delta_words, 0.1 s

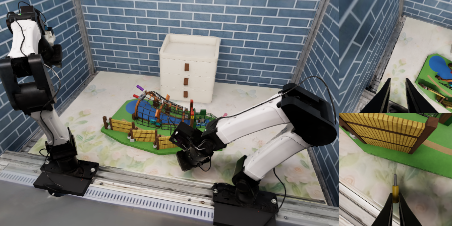R 64 672 565, -19 88 44, 92 0 40, 12. L -444 416 832, -8 82 56, 99 -1 15, 31. Camera 704, 0 62 79, 100 0 0

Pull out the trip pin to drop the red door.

R left 4 down 10 away 2 tipaway 0 close 12 L right 0
